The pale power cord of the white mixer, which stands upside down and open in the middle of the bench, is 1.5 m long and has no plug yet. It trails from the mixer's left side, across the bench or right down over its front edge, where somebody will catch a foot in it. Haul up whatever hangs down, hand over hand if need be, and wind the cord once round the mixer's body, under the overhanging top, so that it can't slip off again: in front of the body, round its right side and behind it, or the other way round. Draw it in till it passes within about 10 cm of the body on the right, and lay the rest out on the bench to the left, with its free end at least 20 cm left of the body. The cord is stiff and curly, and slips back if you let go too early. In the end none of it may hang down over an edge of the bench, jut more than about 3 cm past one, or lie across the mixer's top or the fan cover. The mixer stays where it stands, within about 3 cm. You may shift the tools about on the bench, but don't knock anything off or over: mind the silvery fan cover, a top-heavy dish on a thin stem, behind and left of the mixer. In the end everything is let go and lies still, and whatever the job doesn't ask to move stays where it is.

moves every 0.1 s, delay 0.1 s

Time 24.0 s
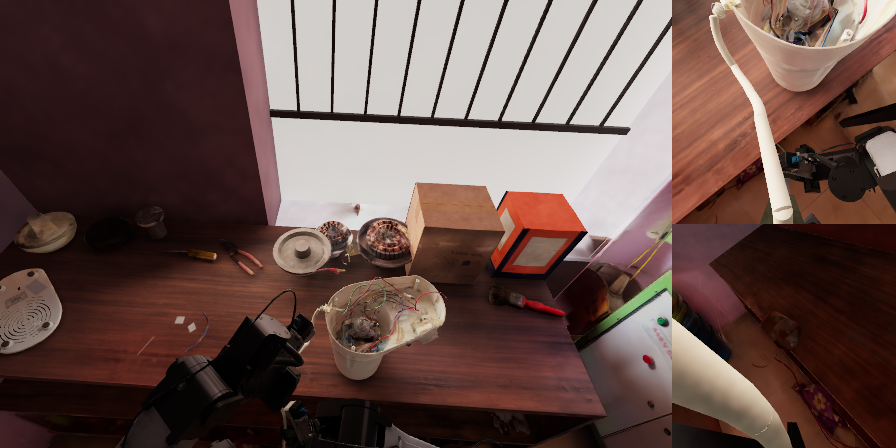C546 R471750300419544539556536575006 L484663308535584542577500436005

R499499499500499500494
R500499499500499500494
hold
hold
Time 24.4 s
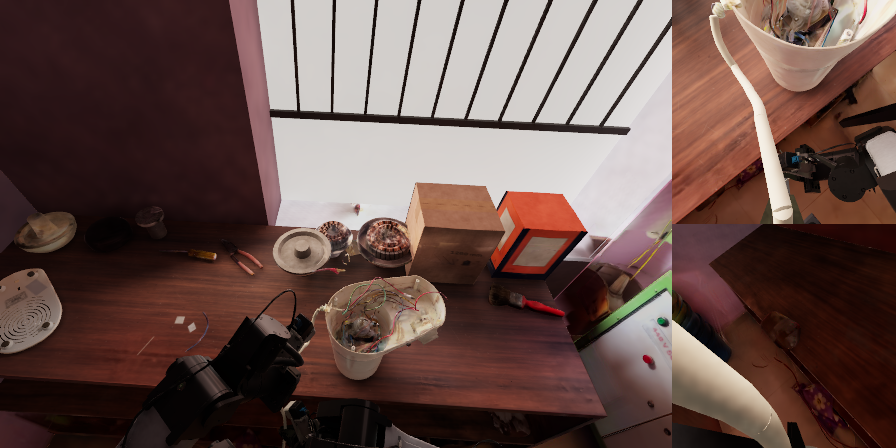C546 R471750300419544539556536575006 L484663308535584542577500436005

hold
hold
hold
hold
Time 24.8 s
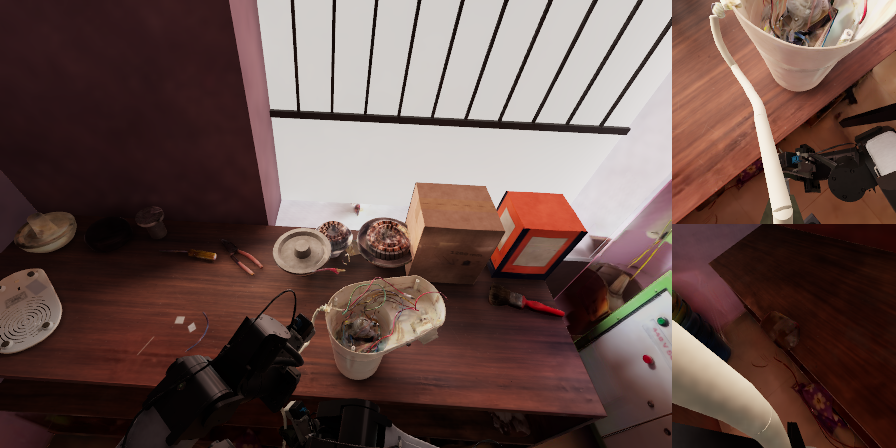C546 R471751300419544539556536575006 L484663308535584542577500436005

hold
R499498499
R499498499
R499498500
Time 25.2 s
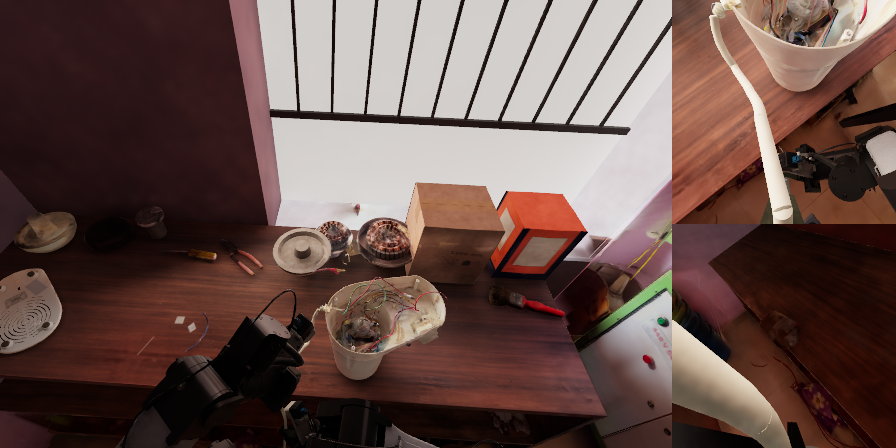C546 R471751300419544539556535575006 L484663308535584542577500436005

R498498500
R498498500
R499499500
R499499500
R499499500
R507489497502495498494 L497504503501498500495
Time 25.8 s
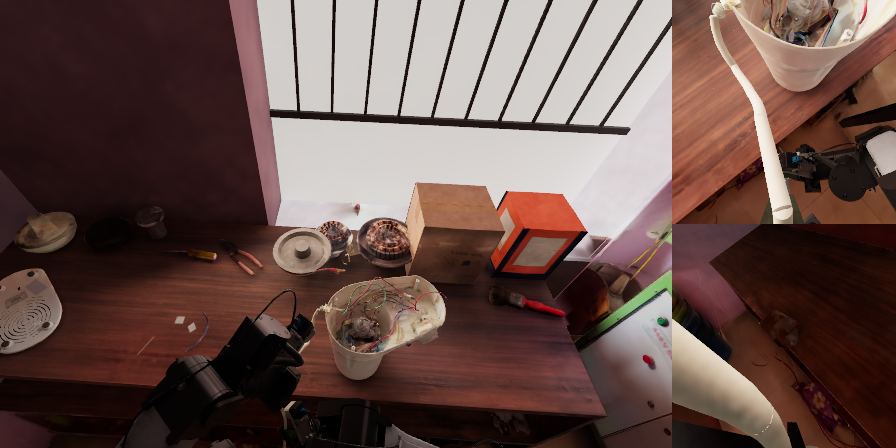C546 R471751300419544539556536575006 L484663308535584542577500436005

R516478493505490495494 L495509506502496499495
R529460487508482490494 L490519510504493498495
R534446481511477488494 L484533511503491499495
R535432479511476491494 L481543511501490501495
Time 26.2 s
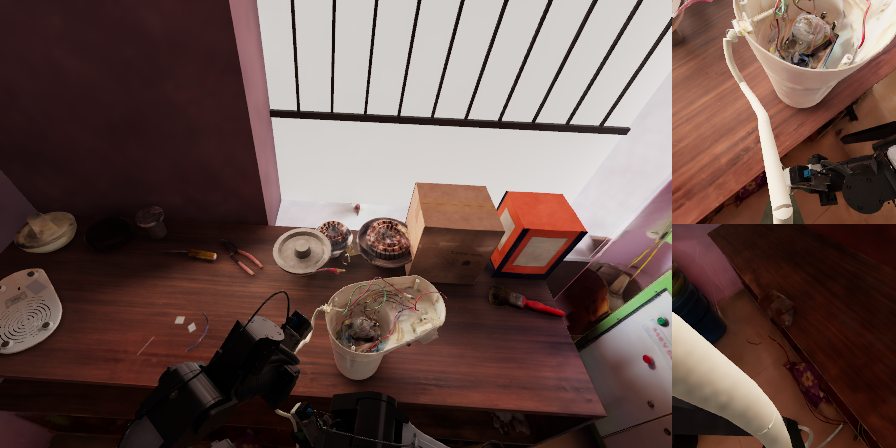C546 R482746297423555531552527581006 L484662311539577550579500439005

R531426479511477496494 L481546512500489501495
R533427483508484498494 L481548512499489501495
R533427487505490500494 L480550513499488502495
R534426493502496503494 L480552513498488502495
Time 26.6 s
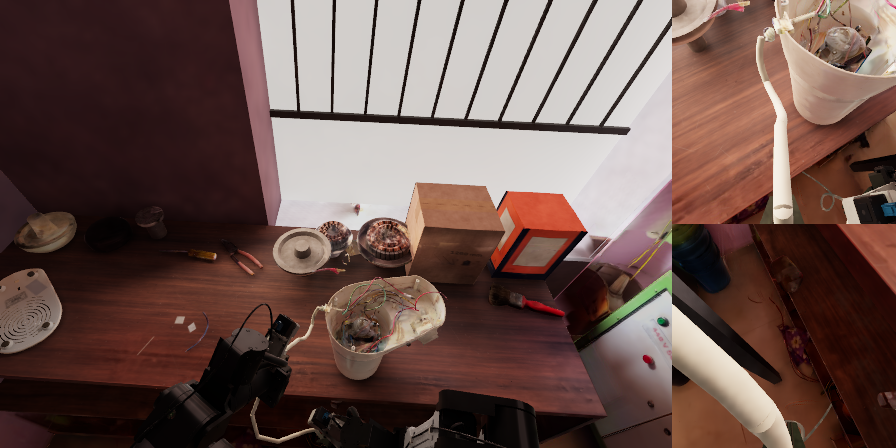C546 R499727290429568519539515591006 L480668316538569561585500447005

R533425498501500504494 L479553513497488502495
R534427501498504504494 L480551511496489502495
R529421504497507505494 L482549509495490502495
R519424505497509508494 L487542505493492503495
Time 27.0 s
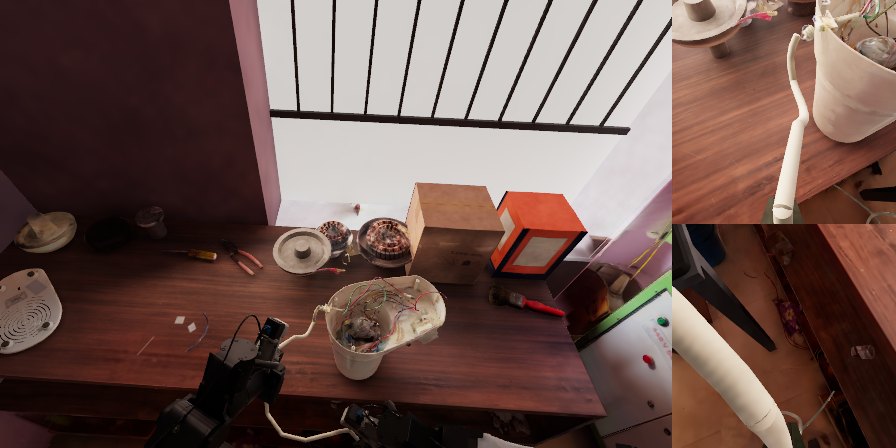C546 R519710287437575518541513590006 L476674320536562570589500455005

R515435504497509508494 L489538502491494504495
R504456503498507507494 L490534501491494505495
R496472503499504506494 L490533501491495505495
R492481502499503505494 L490533501491494505495
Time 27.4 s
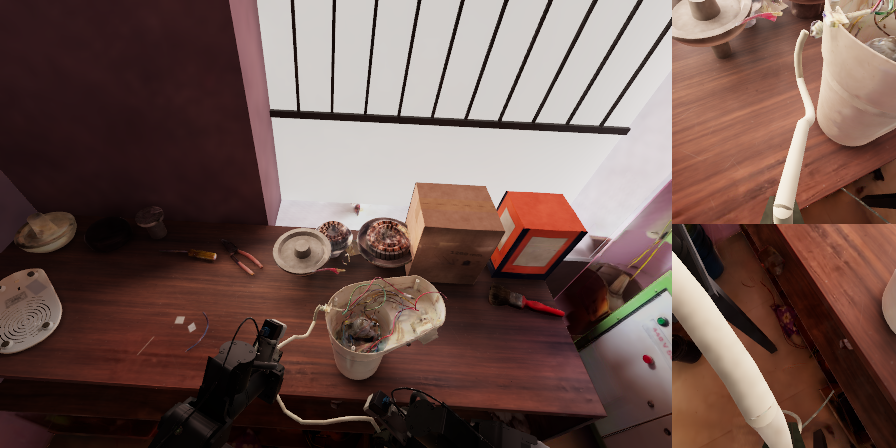C546 R526694287436574521548516586006 L476676321535561571590499456005

R493484502500502504494 L490533501491495505495
R493484503500502504494 L491529501492495504495
R493484503500501504494 L493521501494496503495
R494487502500501503494 L496512501497497502495
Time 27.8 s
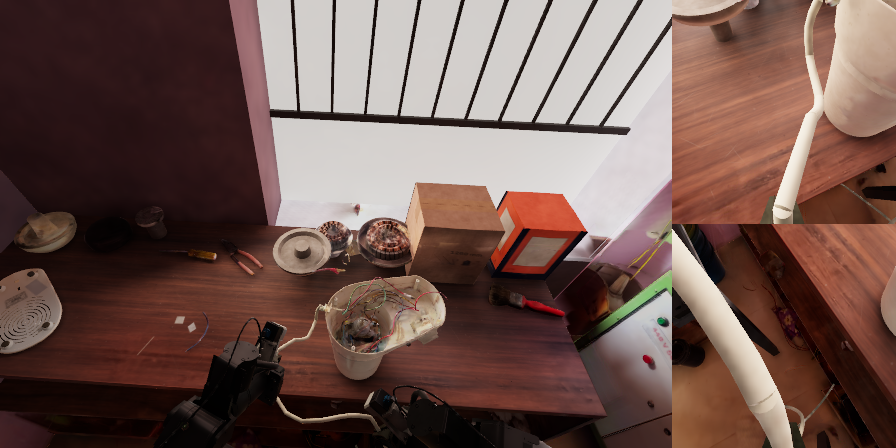C546 R526693287435573522548518586006 L474682321532566568591500458005

R496493501 L497505501
R497497501 L499502500
R498499501
R499499501
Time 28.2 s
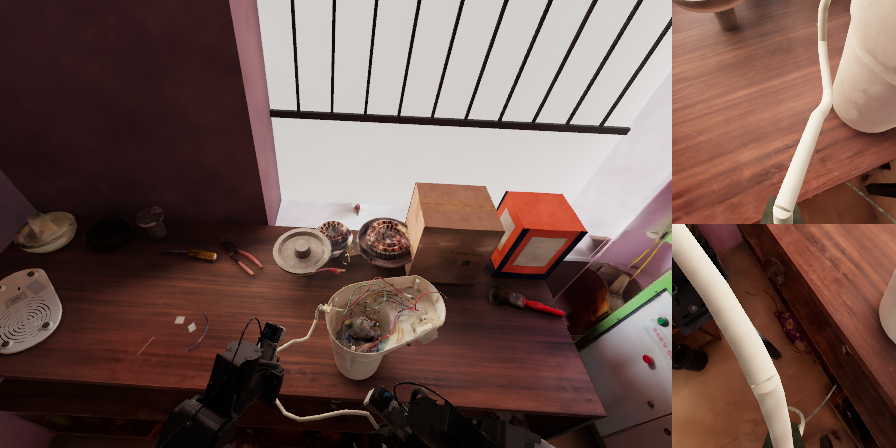C546 R525691288434572522549519585006 L473684321529568568592501460005

R499498500
hold
hold
hold
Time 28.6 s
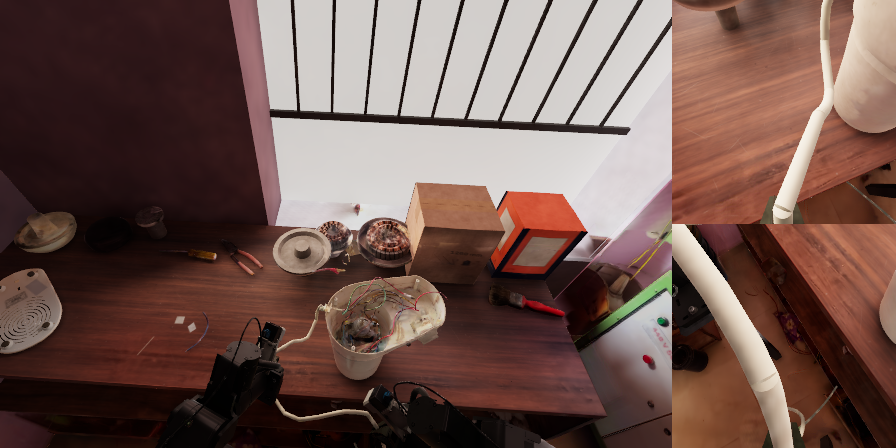C546 R525690288434572522549519585006 L473685321529568568592500461005

hold
hold
R499500500 L501499500500501499540
R499500499 L502499500500502499540
R502491501500504502494 L499499494500501499540
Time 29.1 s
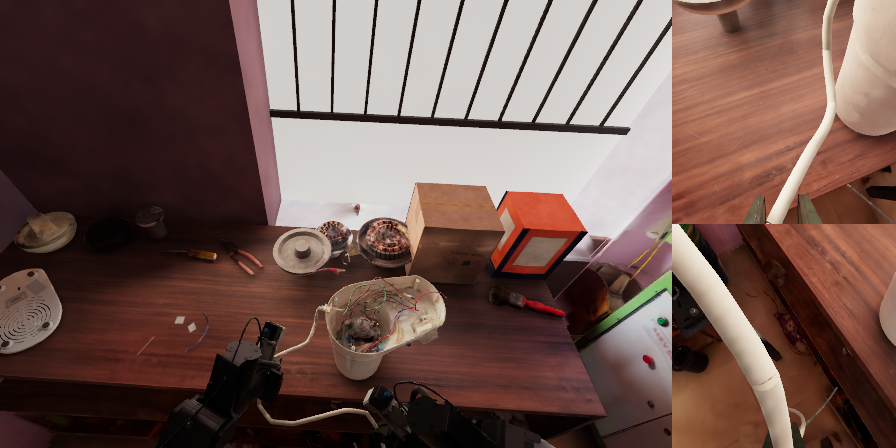C546 R524690288433571522549519585006 L473684321529567569592500461031

R506484503498509502494 L495500488500499499521
R510468507497516505494 L490498482501498499512
R513457511496521508494 L486498479502497499500
R515451513495523511494 L485499476502497499500
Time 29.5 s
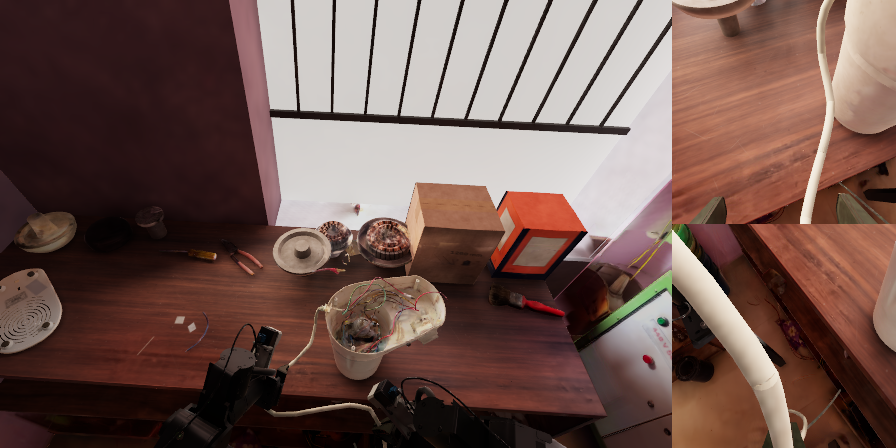C546 R525682288432568526554523581006 L472682318530564570592500461064

R516450515494525512494 L485500475503498499500
R516451514494524512494 L494507476504504500500
R516451515494523512494 L502512477505510501500
R517453517493522512494 L511518481505517502500
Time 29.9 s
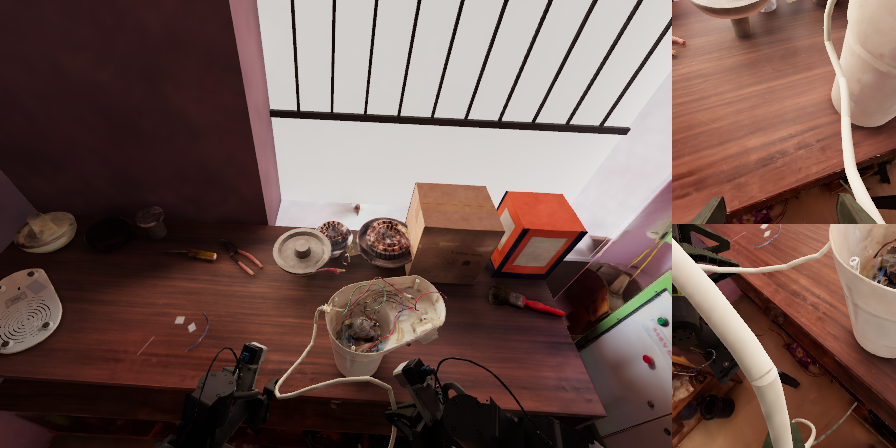C546 R529663290429560537565536567006 L468682311530559575593499463064

R516455518493520511494 L517519485505522502500
R516458519492518510494 L521519488506526503500
R515458519492515510494 L526518488507530503500
R513460517492511511494 L529515488508533503500
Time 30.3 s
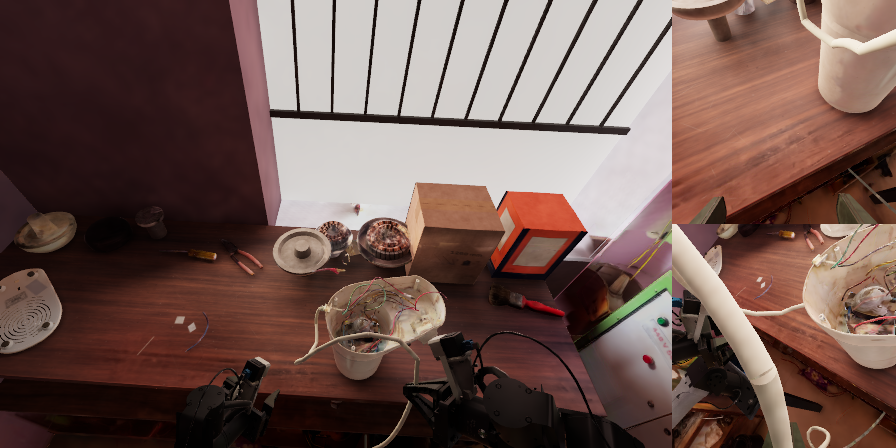C546 R535645296430551550571550550006 L469687308539556573587503451064

R510461514491506511494 L530513488508534502500
R506463513492500512494 L529511488509534501500
R501461512493495515494 L527511488508534501500
R496460510495489518494 L525510489509533501500
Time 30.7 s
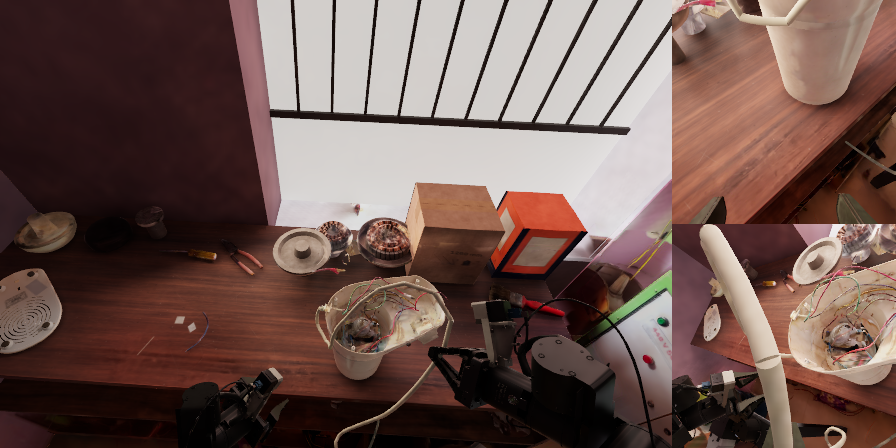C546 R544629306437545563573563528006 L475692307556552564571509431064

R494457510498486521494 L524509489510532500500
R494455512500486524494 L522508490511531500500
R496453514501487525494 L520507492511530500500
R499453515501488527494 L519506492511529500500
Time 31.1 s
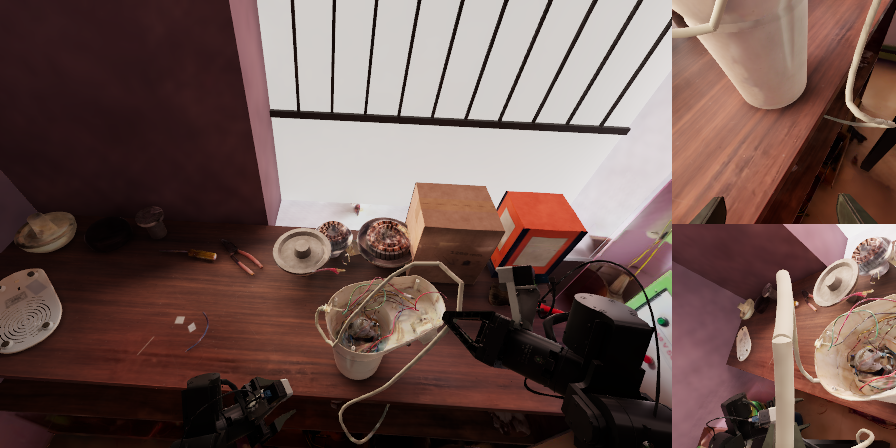C546 R547615314430533563559576526006 L481696305572550548548514414064

R503453517501490528494 L518506491511528499500
R503460513498491525494 L517506490511528499500
R502471507494492523494 L516506490511528499500
R501487502491494517494 L516505491511528499500
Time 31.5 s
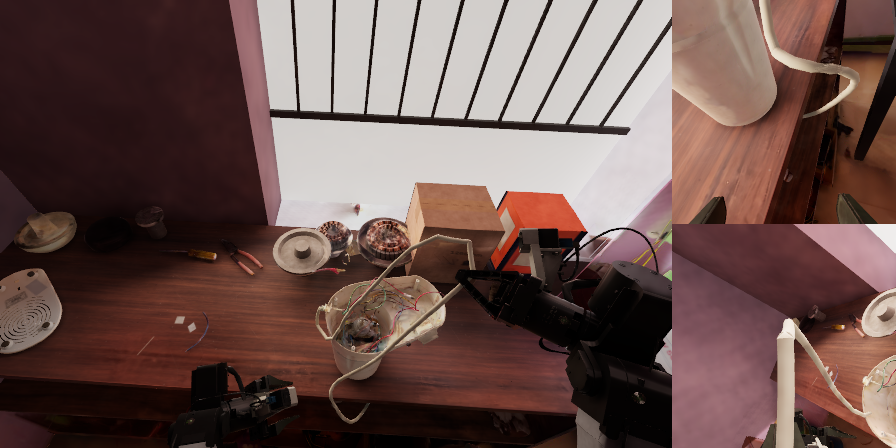C546 R549599322421510560540584538006 L485700304581549532525520405064

R501502500487496512494 L515502492513528499500
R502508501489498507494 L512498494513524498500
R503508502494500504494 L509493499514520498500
R503507502496501502494 L507490502513514497500
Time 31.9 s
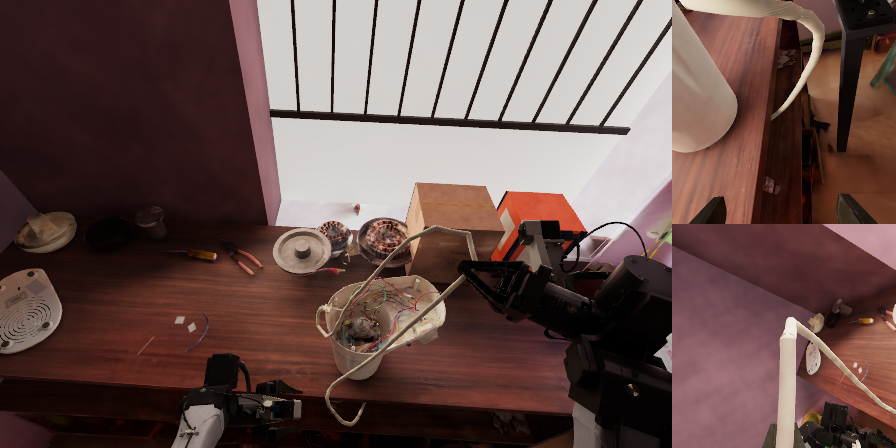C546 R548595321417504555527590535006 L488704300586549512500523403064

R504508504497502501494 L505489502510509497500
R504507505 L504488502507505497500
R503507504 L504488503505503497500
R502505502 L503489503503502497500
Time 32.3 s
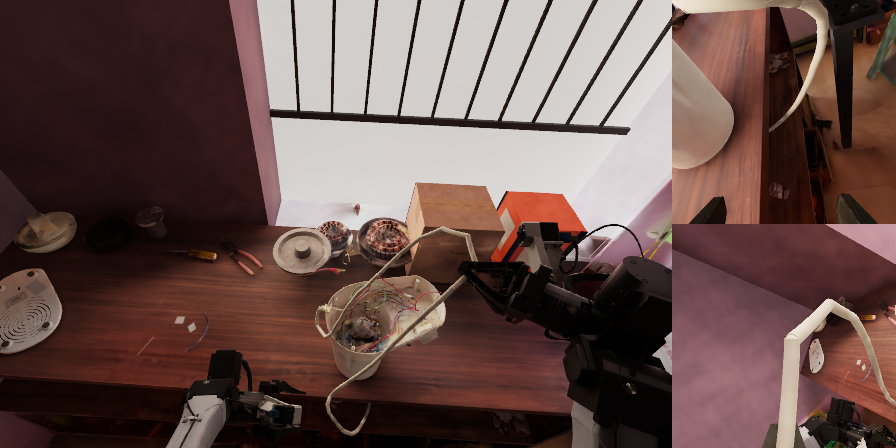C546 R549596322417504555526591532007 L489704300587548508492530405064

R501503502 L503489502503502496500
R501501501 L503491502502501497500
L502494500
L501497500
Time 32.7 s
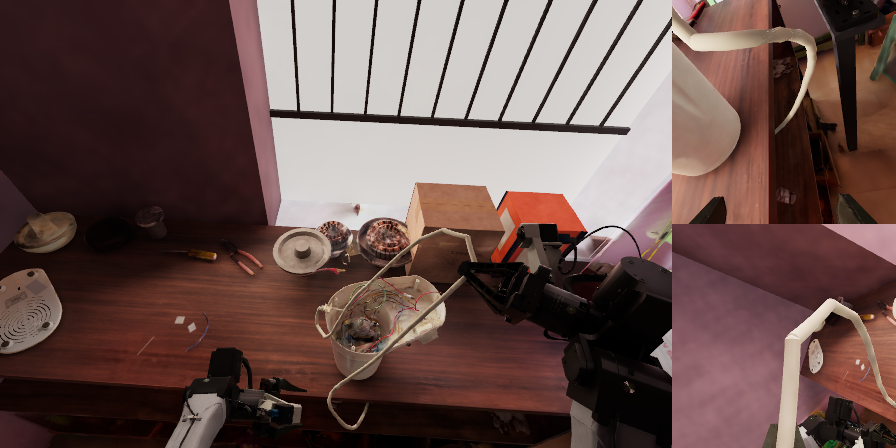C546 R549597322417505555526591531006 L489702301588546508492533406064

hold
hold
hold
hold
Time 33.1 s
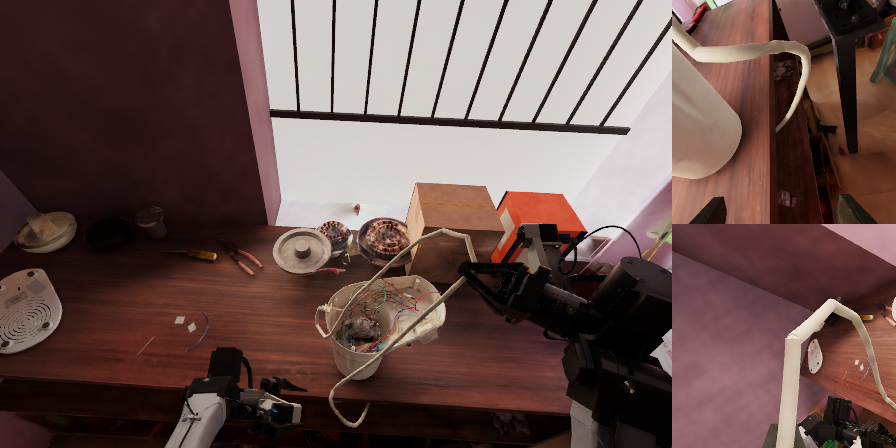C546 R549597322417505555526591532006 L490701301589545508492533406064

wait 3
L505502500504504498500
L510503500507508497500
L518506499513514493500
L524510497515518491500
L530514491514520490500
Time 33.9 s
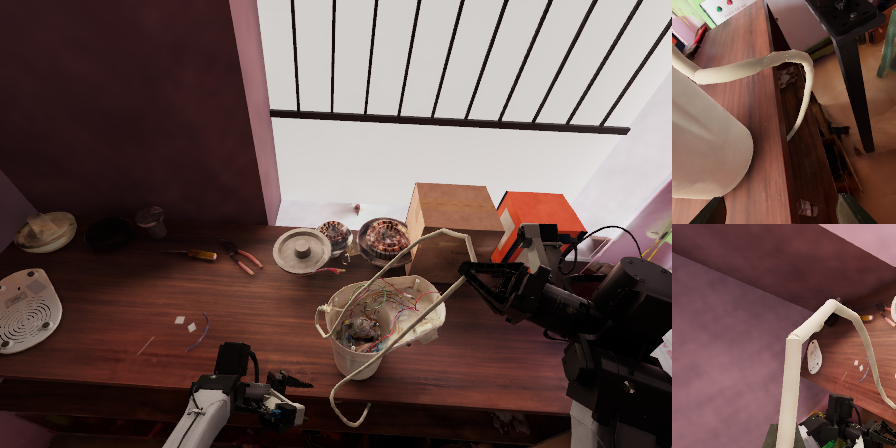C546 R549597322417505556527591532006 L494701304591541505483547413064

L532515488513521490500
L535518486510520491500
L537520486508519492500
L537526483501514495500
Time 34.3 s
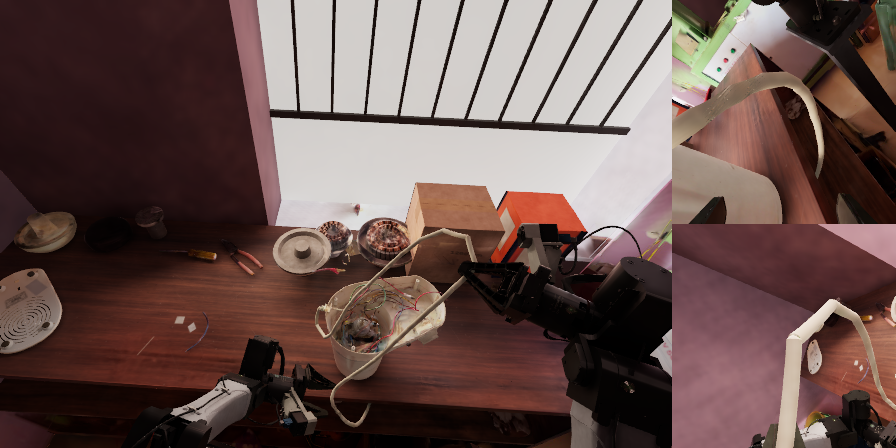C546 R549597322417505556527591532006 L506704305595530490471572437064

L535531483496510498500
L531538481489503503500
L529542483486498506500
L521541487485495509500
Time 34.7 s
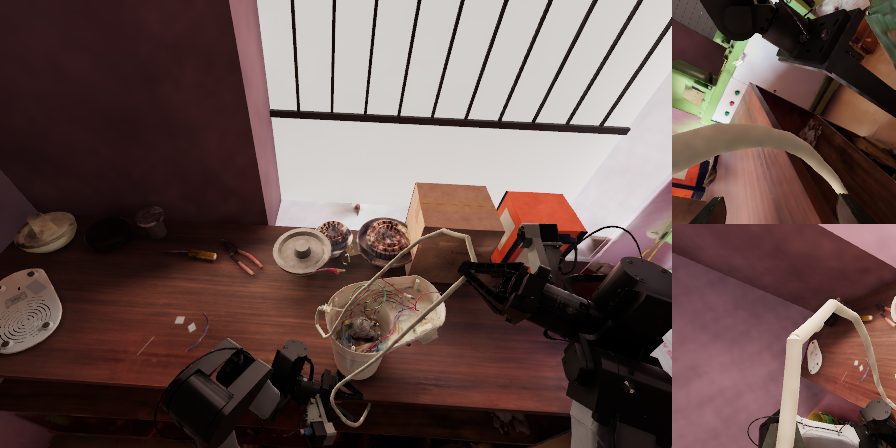C546 R549597322417505556527591532006 L521710301595521477470582452064

L515537491485493510500
L508523499491492507500
L503513503495493505500
L499508505496494504500
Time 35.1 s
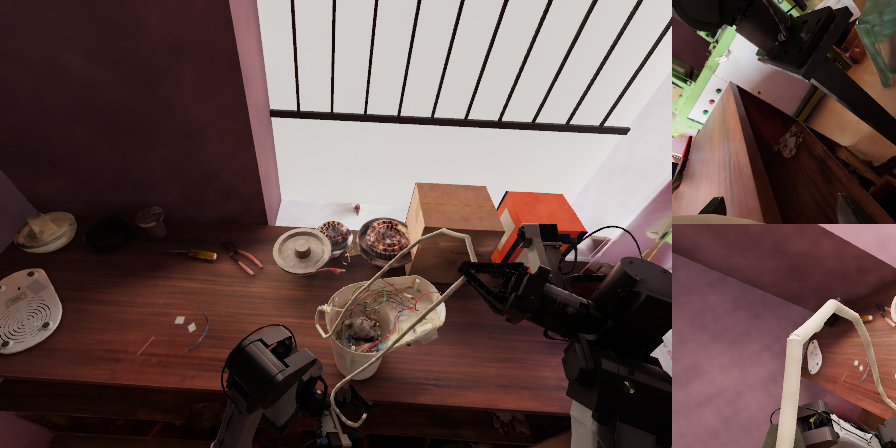C546 R549597322417505556527591532006 L527718297594525476466575444064

L498506504498496503500
L498505502499496503500
L497506502499496503500
L497505501499497502500
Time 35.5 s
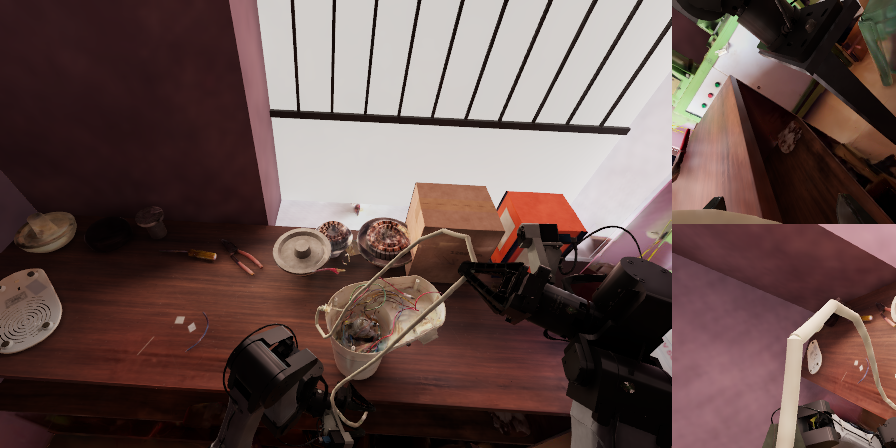C546 R549597322417505556527591532006 L527719298594526478466574442064

L497504499
L497503497
L498502497
L499501498
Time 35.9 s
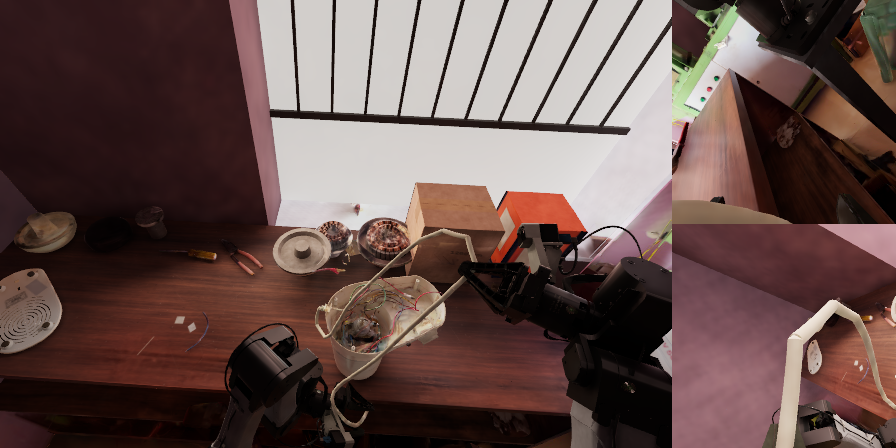C546 R549597322417505556527591532006 L527720299594527480466573440064

hold
hold
L500500499500501500460
L500500499500501500460
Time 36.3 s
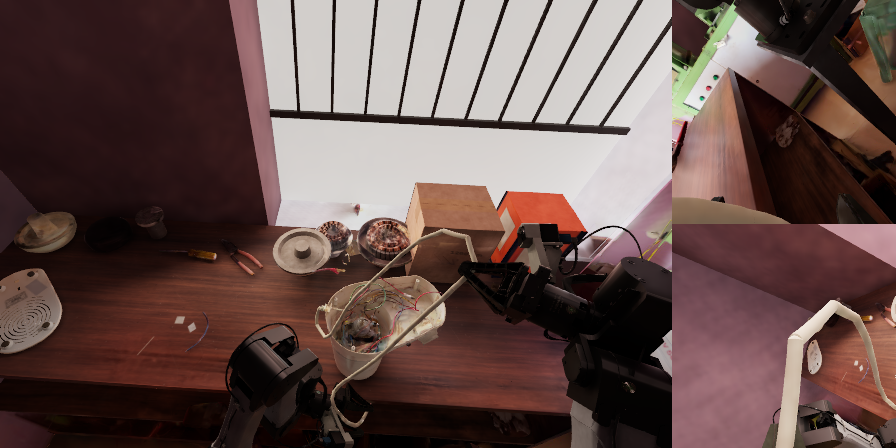C546 R549597322417505556527591532006 L527720298594527480466573440054

L500499499500501500460
L500499499500501500474
L500499500500501500489
L500498500501500499494
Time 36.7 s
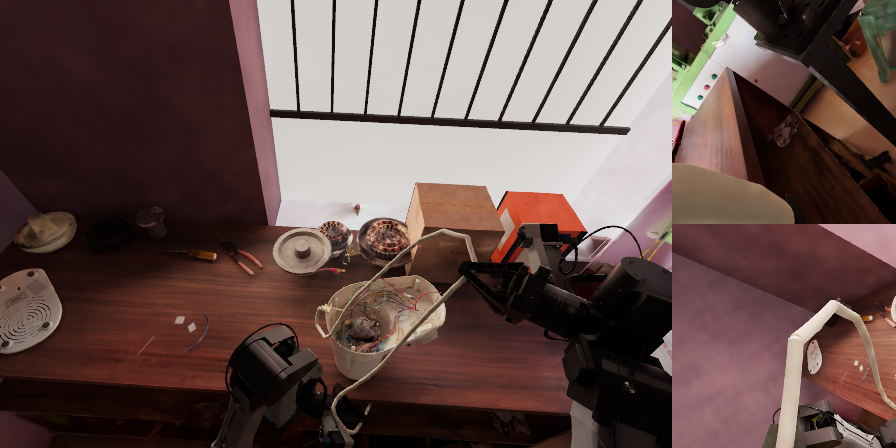C546 R549597322417505556527591532006 L526721298594528480466572439007

L501497501502500499494
L501497501501500499494
hold
hold
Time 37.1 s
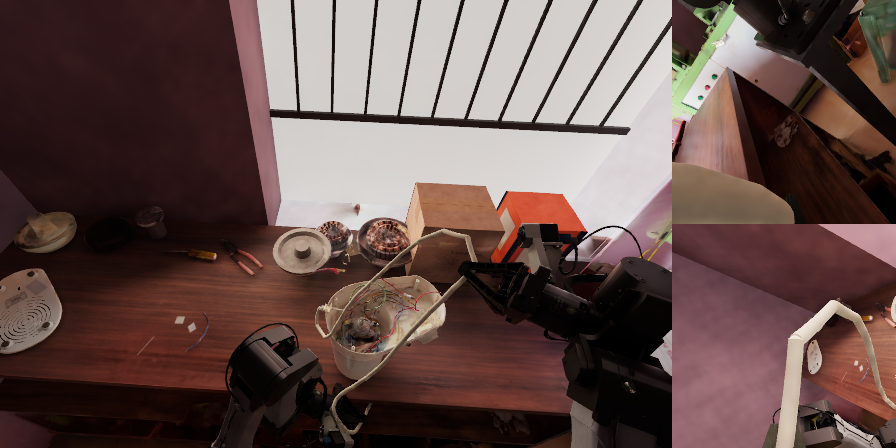C546 R549597322417505556527591532006 L526721298594527480466572440007

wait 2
R502507499503502495494
R504513497507504490494
R508522494516508481494
R511528492522510474494
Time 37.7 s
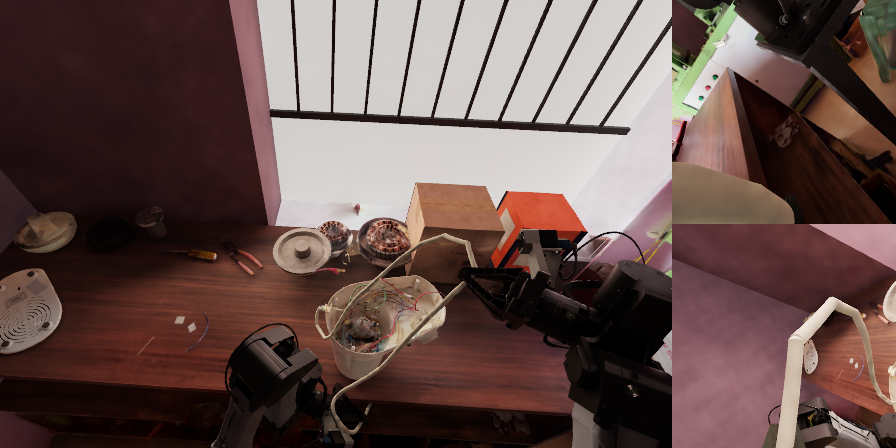C546 R550600321419508559530591529006 L526720298594527480466572440007

R512535490525511468494
R514542492524510466494
R517550494521510464494 L498493499495496501494
R520556495517511464494 L497487497490491502494
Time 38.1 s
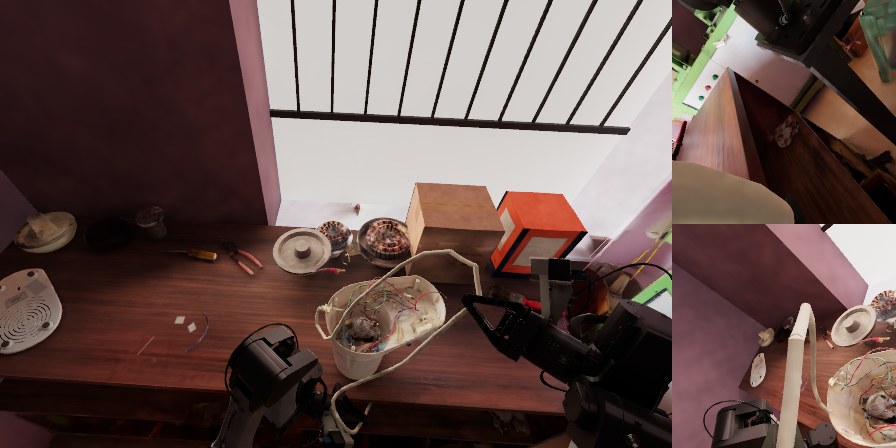C546 R553609315433517572560570539007 L526720298594527480466572440007

R522563492510511463494 L494478496481483505494
R524568489504511463494 L492474497474476507494
R527572490497509463494 L490468500470470508494
R528574490493506462494 L490466503468467508494
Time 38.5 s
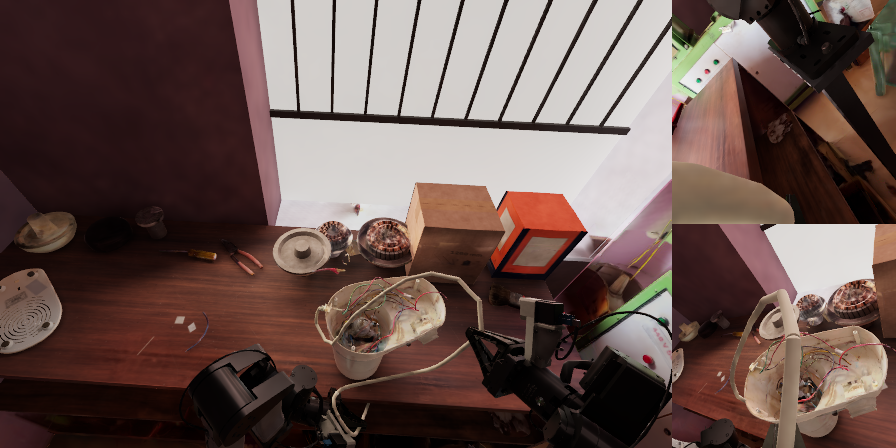C546 R561629312457534584586543527007 L524712294594530487471558424007

R528576491489504464494 L491457507470465505494
R527579491485505468494 L491449510472463502494
R528582494483507474494 L496438516478464498494
R531587496481513481494 L502425524484465494494
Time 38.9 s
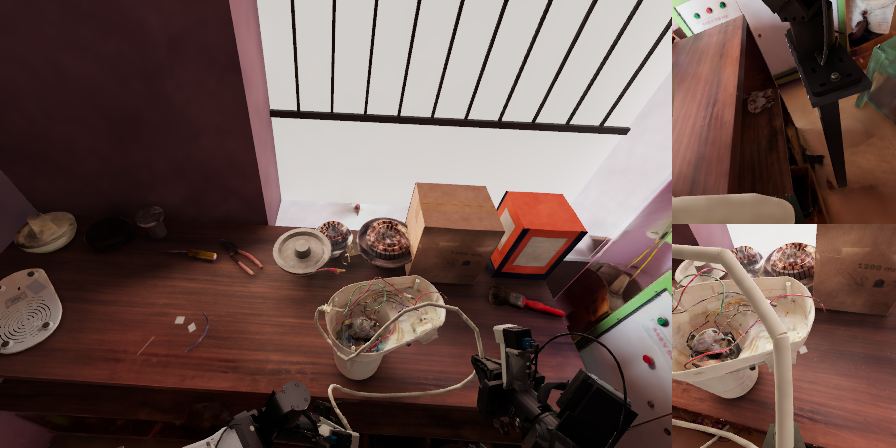C546 R569651309479553582598506521007 L519702288591541501488527404007

R537590500482517485494 L506419528487467493494
R538588503484516485494 L506424528487469493494
R534585507486512486494 L509425530489471493494
R528583511487507486494 L511425531491473493494
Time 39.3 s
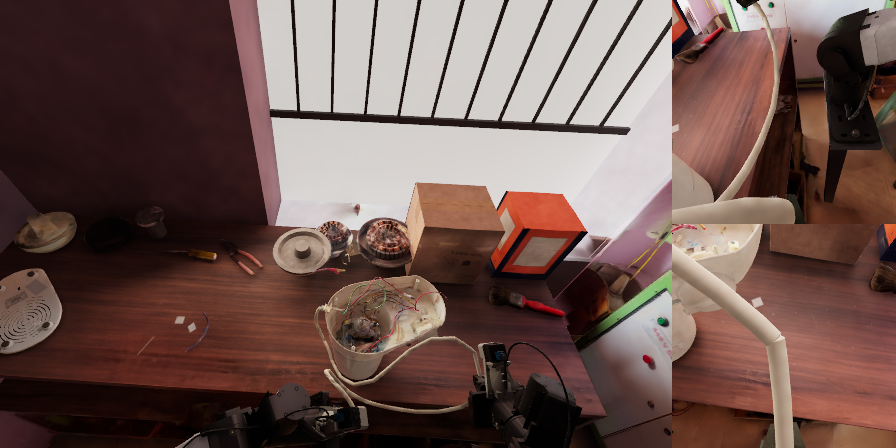C546 R579677310501567574599490508007 L520680291590541517513512402007

R522581519489503485494 L515429533492477494494
R519579525491501485494 L518431533494479494494
R514575533491493482494 L525434534497483494494
R510575535488486480494 L529435535499487494494
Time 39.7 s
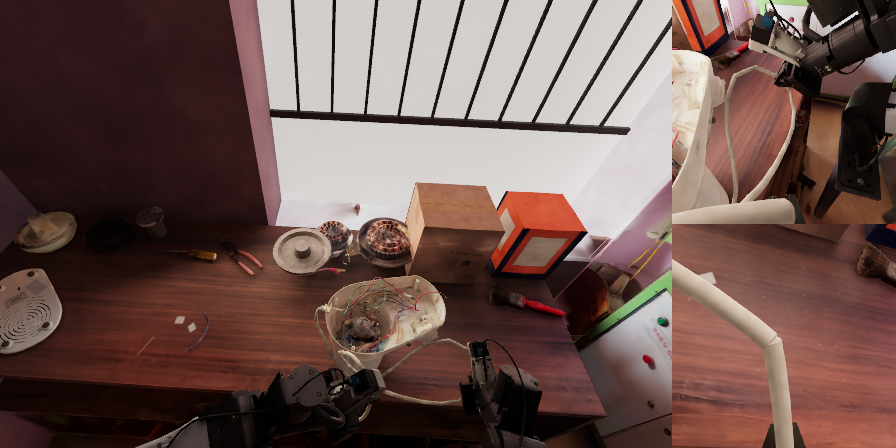C546 R588697321515567573596474504007 L526660297587541528530502405007

R504566526487481481494 L535442538501489495494
R499559514486480482494 L539446538502491495494
R496541500489484488494 L541447541504491495494
R494530490490490493494 L542449543505491495494
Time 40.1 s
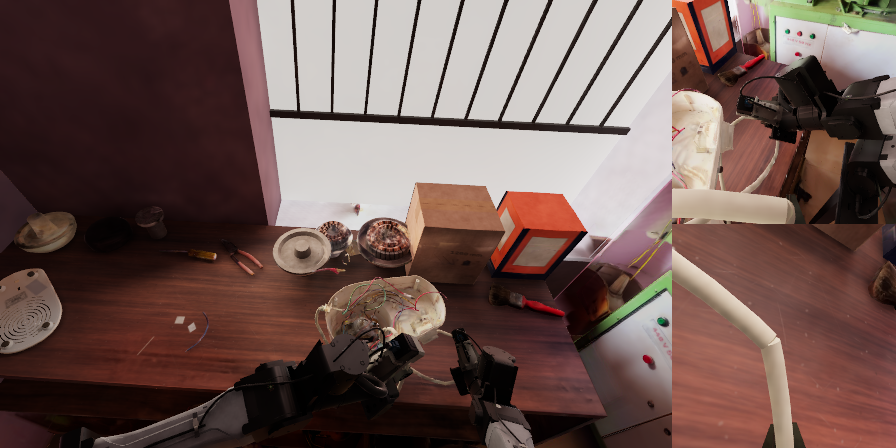C546 R592712335517567572589457518007 L540647304586542530534497406007

R493521487493493497494 L534453541506491495494
R493518489494495499494 L527457537506492495494
R493518488494496500494 L513465529506492495494
R492518489495497501494 L504471523506493495494
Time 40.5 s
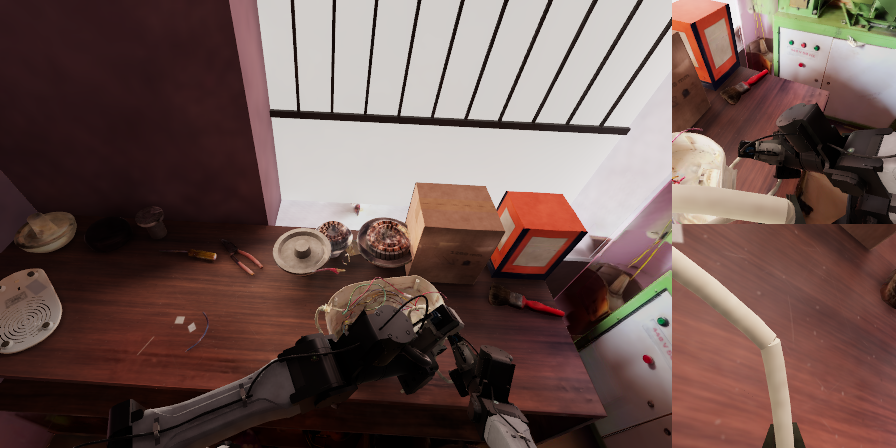C546 R592714335517569571585454524006 L553639310585542531536497407007

R494516490496498501494 L498476519506493495494
R495510494497498501494 L497475519506493495494
R496504497 L497476519506493495494
R496502499 L497476518506493495494
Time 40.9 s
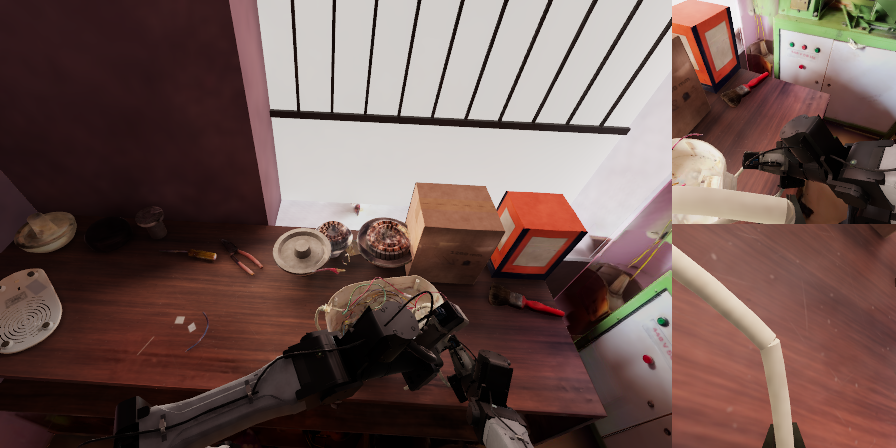C546 R591717333516571569585455526006 L554638311585541532536497407007

R496502499 L498479515505494496494
R498502499 L499485510504496497494
R499502499 L499490507503497498494
R499502498 L499494504502498499494
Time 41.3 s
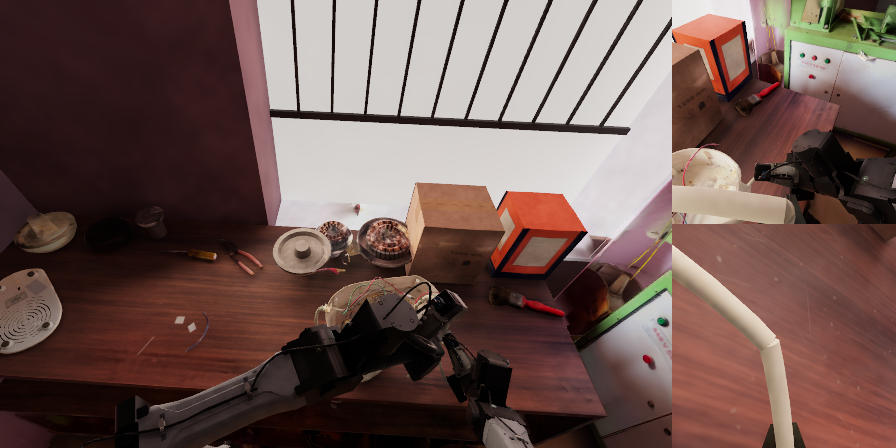C546 R590717333516571569585455527006 L554634315585538537540499409007

R500502498 L499495502
R500502499 L500496501
R500502499 L500497500
R500502498 L500498500
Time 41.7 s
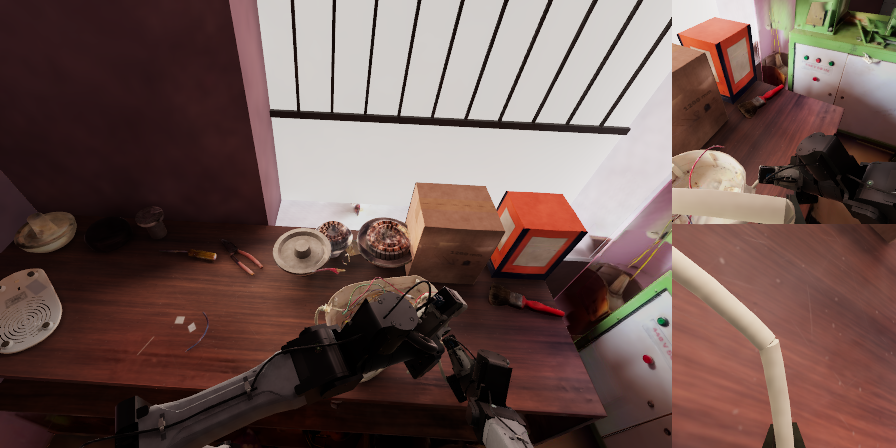C546 R590718333515571569585455528006 L553633316584537539542499409007

hold
hold
hold
hold
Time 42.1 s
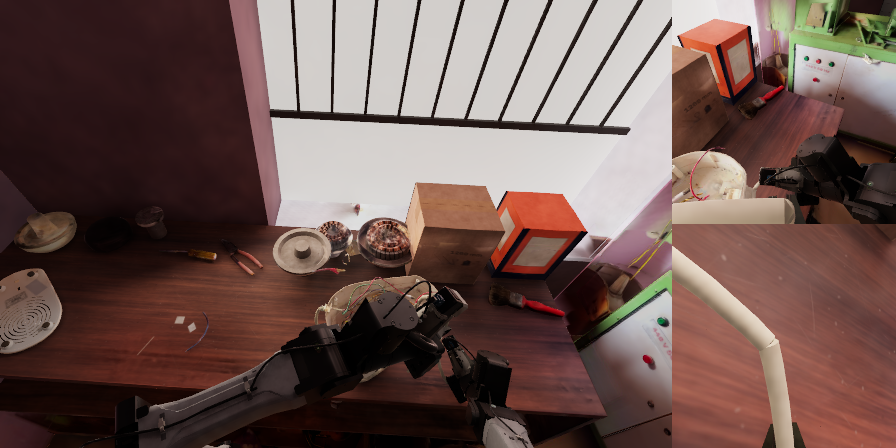C546 R590718333515571569585455528006 L554633316585537539542500409007

hold
hold
hold
hold
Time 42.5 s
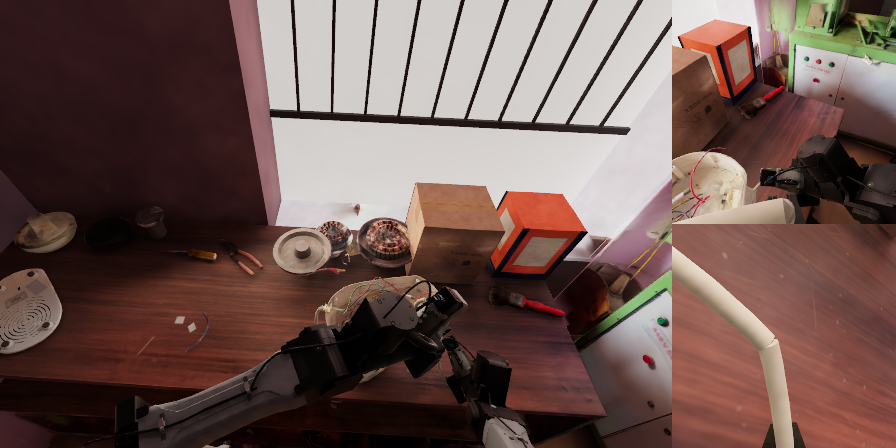C546 R590718332515572568585456528007 L554633316585536539542500409007

hold
hold
hold
R501499501500500500540
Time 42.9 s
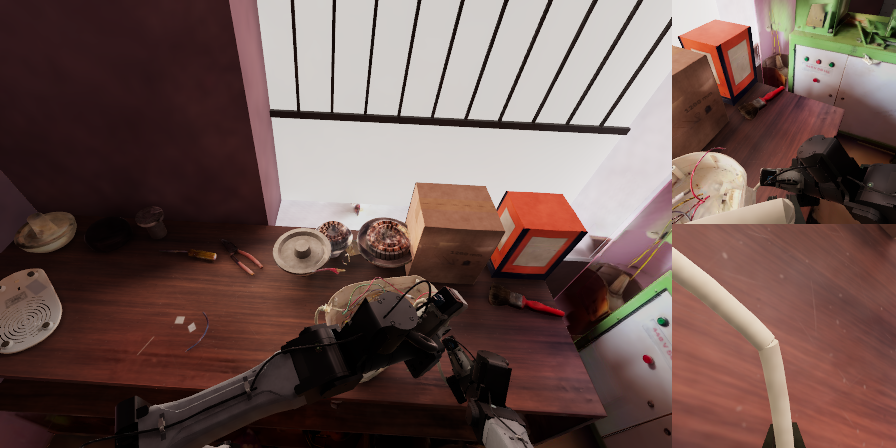C546 R590718332515572568585456528007 L554633316585536539542500409007

R501499501500500500540
R501499501500500500524
R501498502 L500508497
R500497502 L501511495498502502494
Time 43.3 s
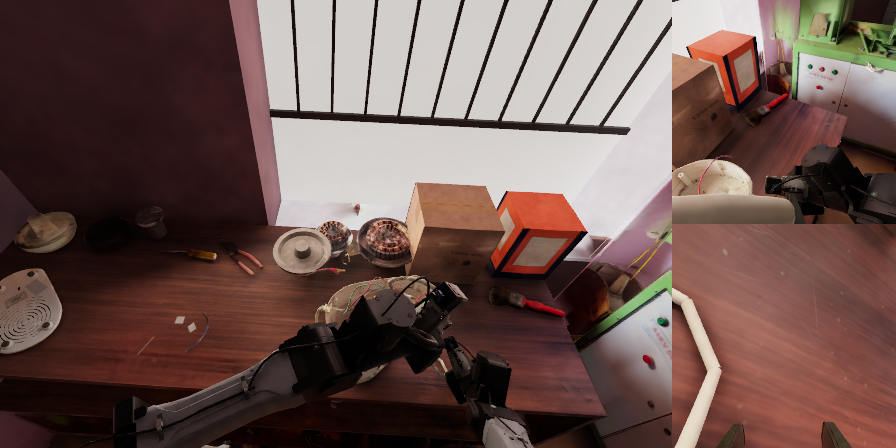C546 R590719332515572568585456528045 L553630317585533541543501410007

R500497502 L501511495498502502494
R504492498501505503500 L501511496498502502494
R507487495502510506500 L501511496498502502494
R514474492504518510500 L513513502495501501494
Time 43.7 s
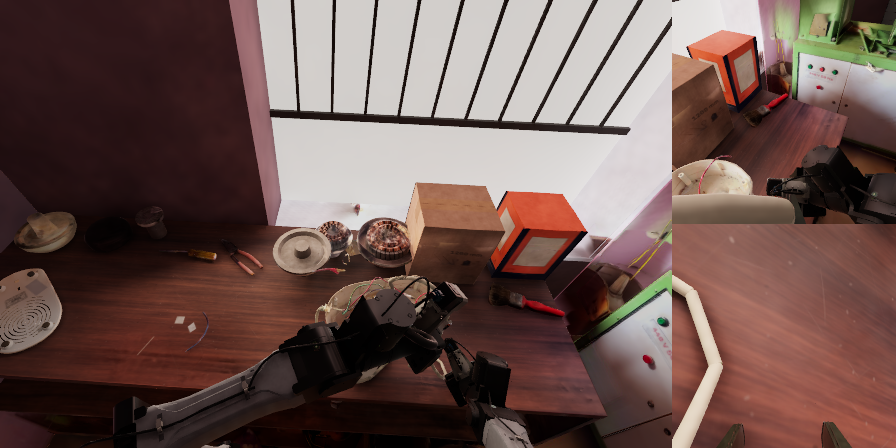C546 R590720330515575565586458529045 L553630317585534541543501410007

R520463492507525513500 L525513508492501500494
R526454494509530514500 L547515518488499498494
R529449495511532514500 L565514524486498496494
R534449497512533513500 L570512529485496494494
